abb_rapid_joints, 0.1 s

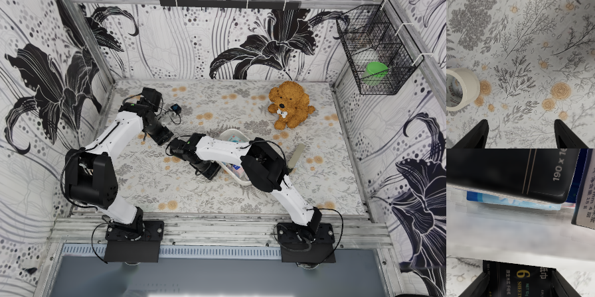R joints 62 133 106 -68 15 101, 238 47 28, 19 -20 -96, -63 -78 3, 56. L joints -12 89 69 -50 1 35, 341 231 139, 35 -7 -93, -69 -69 -20, 68. Camera -191 -4 940, 50 0 -86, 1 -100 1
T_ROB_R: MoveAbsJ [61.6,132.7,105.7,-68.2,15.0,101.3], vmax, fine, tool0;
T_ROB_R: g_MoveTo 56.5;
T_ROB_L: MoveAbsJ [-11.7,89.0,69.0,-49.6,1.4,34.8], vmax, fine, tool0;
T_ROB_L: g_MoveTo 67.7;

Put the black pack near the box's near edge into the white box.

T_ROB_R: MoveAbsJ [61.5,128.8,117.7,-82.6,15.4,101.2], vmax, fine, tool0;
T_ROB_R: g_MoveTo 47.5;
T_ROB_L: g_MoveTo 68.1;
